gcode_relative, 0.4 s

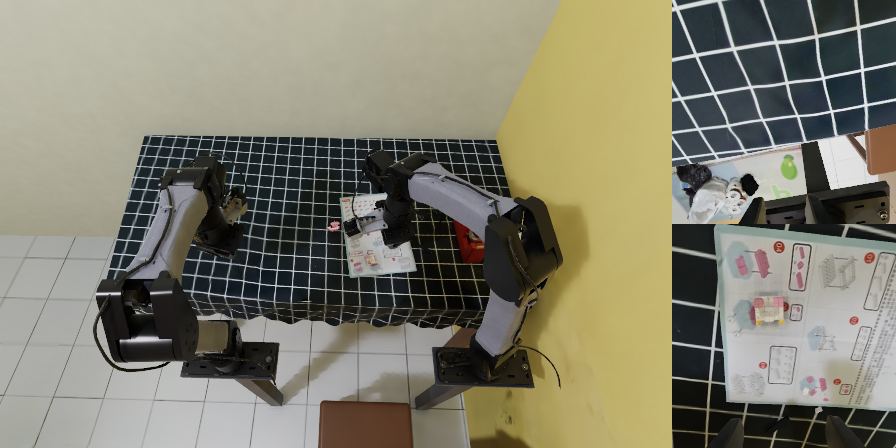R 276 -78 96, 3 2 -100, 97 23 3, 49. L 201 293 137, -1 0 -100, -25 -97 0, 25. Camera -174 30 879, 52 2 -85, 3 -100 -1

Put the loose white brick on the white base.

T1 G91 G1 X2.7 Y-16.9 Z-1.4 A0.2 B0.2 C-0.1 S50.1
T2 G91 G1 X0.0 Y0.0 Z0.0 A0.0 B0.0 C0.0 S26.2
